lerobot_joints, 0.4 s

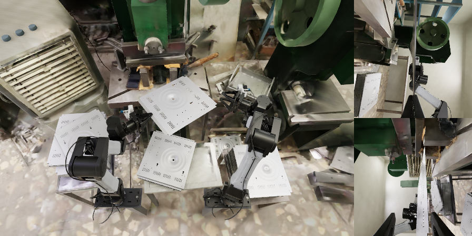R joints -21 120 60 67 -84 98, 451 -246 178, 46 89 2, -1 3 -100, 48. L joints -1 93 23 64 52 -91, 351 114 159, 60 -80 -6, 9 0 100, 2. Camera -136 -17 966, 51 0 -86, 1 -100 0
{"right_j1.pos": -21.3, "right_j2.pos": 119.8, "right_j3.pos": 60.1, "right_j4.pos": 66.7, "right_j5.pos": -83.8, "right_j6.pos": 98.0, "right_grip.pos": 51, "left_j1.pos": -0.6, "left_j2.pos": 92.7, "left_j3.pos": 23.2, "left_j4.pos": 64.4, "left_j5.pos": 52.2, "left_j6.pos": -90.8, "left_grip.pos": 2}

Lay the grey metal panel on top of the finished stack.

{"right_j1.pos": -21.3, "right_j2.pos": 119.8, "right_j3.pos": 60.1, "right_j4.pos": 66.7, "right_j5.pos": -83.8, "right_j6.pos": 98.0, "right_grip.pos": 51, "left_j1.pos": 3.8, "left_j2.pos": 98.0, "left_j3.pos": 29.5, "left_j4.pos": 70.8, "left_j5.pos": 68.3, "left_j6.pos": -93.0, "left_grip.pos": 0}
